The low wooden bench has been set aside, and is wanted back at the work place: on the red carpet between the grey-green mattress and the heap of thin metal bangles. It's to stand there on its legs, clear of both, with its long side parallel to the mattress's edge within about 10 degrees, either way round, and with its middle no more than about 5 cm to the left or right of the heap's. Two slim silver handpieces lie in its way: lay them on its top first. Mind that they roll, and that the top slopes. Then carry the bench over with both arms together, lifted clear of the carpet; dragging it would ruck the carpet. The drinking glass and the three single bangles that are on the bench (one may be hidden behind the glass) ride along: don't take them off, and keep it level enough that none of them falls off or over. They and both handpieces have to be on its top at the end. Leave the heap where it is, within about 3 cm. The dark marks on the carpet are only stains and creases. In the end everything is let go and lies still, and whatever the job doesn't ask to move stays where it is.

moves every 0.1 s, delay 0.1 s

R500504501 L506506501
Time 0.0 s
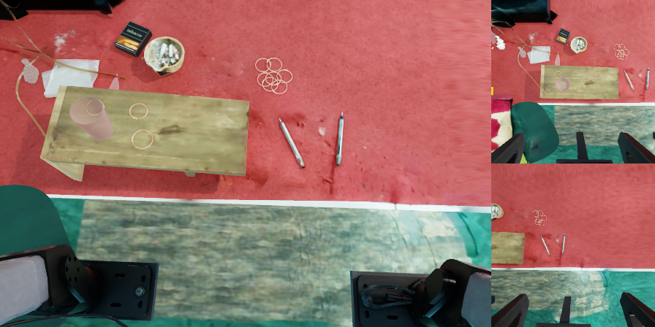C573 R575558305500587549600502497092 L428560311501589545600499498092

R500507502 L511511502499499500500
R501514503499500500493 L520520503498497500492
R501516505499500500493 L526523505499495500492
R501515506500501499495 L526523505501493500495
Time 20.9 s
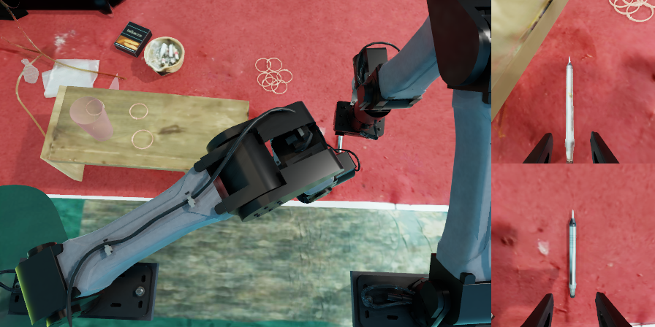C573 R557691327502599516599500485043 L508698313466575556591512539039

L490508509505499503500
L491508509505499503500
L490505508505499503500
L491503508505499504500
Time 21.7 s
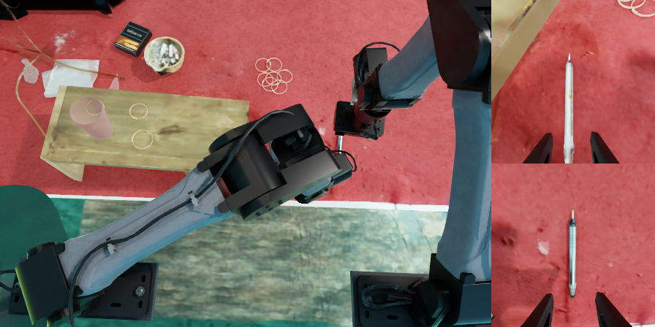C573 R557691327502599516599500485043 L508700314467575557591510539039

L490501507505499504500
L490500507505499504500
L490501506504500504500
L490500507504500504500
L490500506504499504500
L490500506504499504500
L489500506504499505500
L490501506504500505500
L490500506504500505500
L489500506504499505500
L489501506504499505500
L490500506504499505500
L489501506504500505500
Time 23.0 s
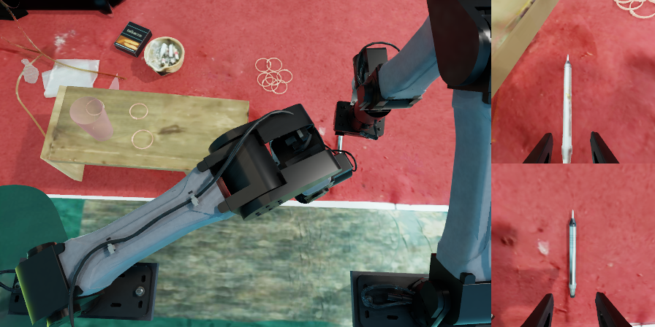C573 R557691327502599516599500485043 L509700314467575557591510540039

L488500505504500505500
L488501505504499505500
L488501505504499505500
L488501505504499505500
L488501505504500505500
L488501505504500505500
L488501505504499505500
R500513501 L484504508502499506500
R500526502 L481508510499499507500
R499526502 L481508510499499507500
R500534501 L483509507499499506500
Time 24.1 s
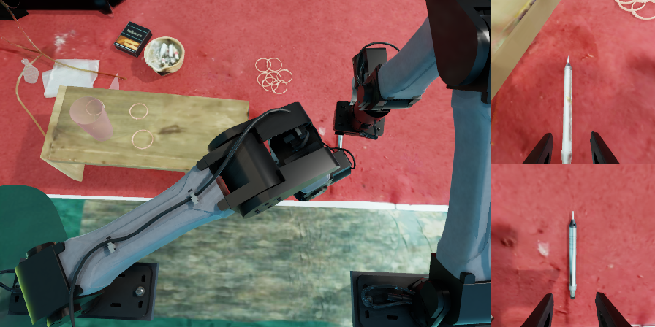C573 R557693328502599516599500485043 L507701316466575556591510541039

R500535499 L486509503500500506500
R500536502 L488510501500501506500
R500530501 L488509501500501506500
R500527501 L488509502500501505500
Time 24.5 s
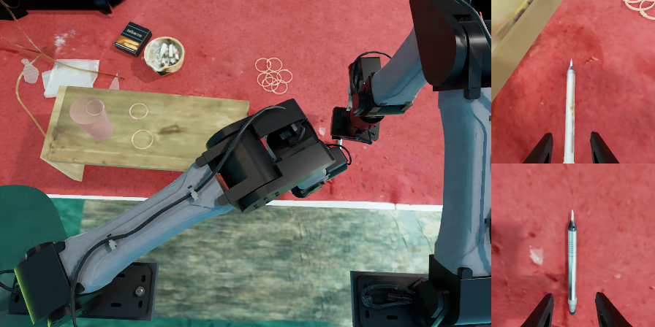C573 R557700328502599515599500485043 L506703316465575556590512541039

R500524501 L489508503501501505500
R500522501 L491508503501500504500
R500522498 L492508504501500504500
R500521498 L492508504501500503500
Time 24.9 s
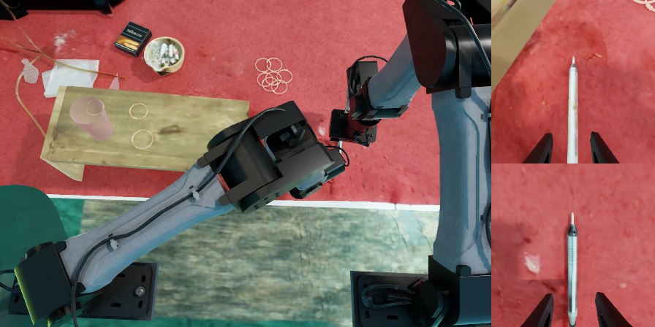C573 R557703328503599516599500485043 L506704316465575555591513541039

R499522498 L491509503501500504500
R499522498 L490510502501500504500
R500521497 L490511502501500504500
R500521497 L490510502501500504500
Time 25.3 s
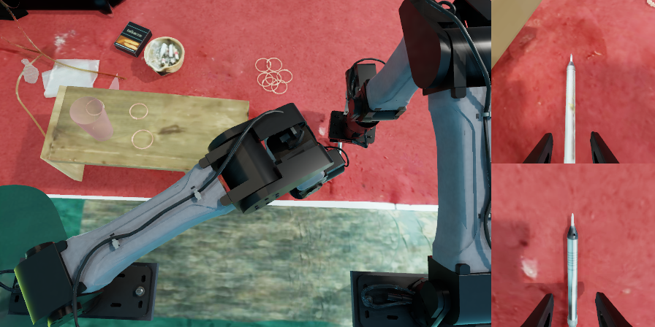C573 R557706329503599516599500485043 L505707316464575555590513541039

R500518497 L491507503501500503500
R500517497 L492505503501500503500
R500515497 L492504503501500503500
R500515497 L491504503501500503500
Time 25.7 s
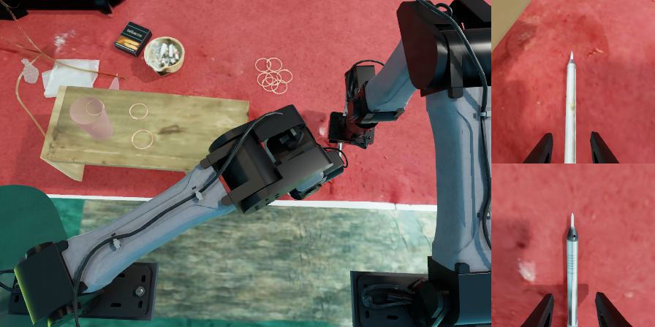C573 R557706329503599517599500485043 L505707316464575555590513541039

R500515496 L491504503501500503500
R500515496 L492504503501500503500
R499515495 L491504503501500504500
R499515495 L492504503501500504500
R500515495 L491504502501500504500
R500515495 L490504502501500504500
R500515495 L489504501501500504500
R500515495 L489504501501500504500
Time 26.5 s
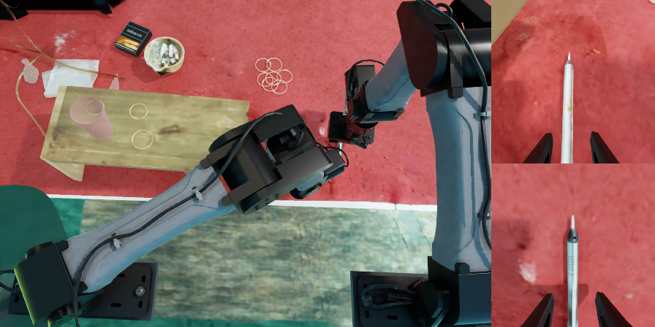C573 R557706329503599517599500485043 L506707317465575556590512541039

R500515495 L489504501501500504500
R500515495 L489504501501500504500
R500513495 L489504501501500504500
R500507498 L489504501501500504500
R499502502 L490504501501500504500
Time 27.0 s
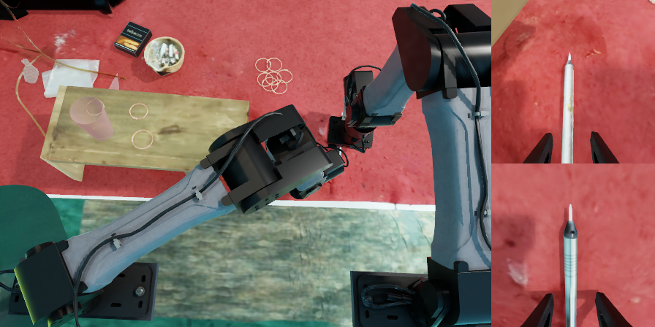C573 R558710327503599515599500485043 L506707317464575556590513541039

R499500504 L491504500500500503500
R499500504 L493504499
R500500504 L494504498
R500500504 L495504498
